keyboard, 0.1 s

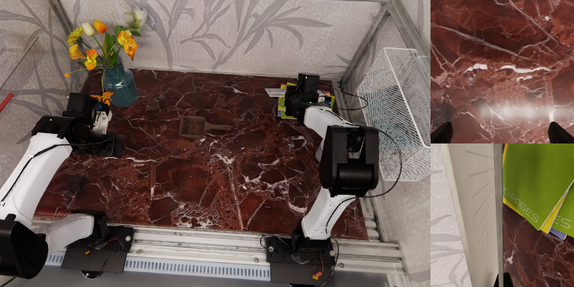R 289 719 656, 5 59 80, 0 80 -59, 2. L -314 699 415, 3 93 37, 100 -1 -6, 89. Camera 860, 2 85 53, 100 -2 0

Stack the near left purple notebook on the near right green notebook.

R> d10 f2 w7 e2 x2
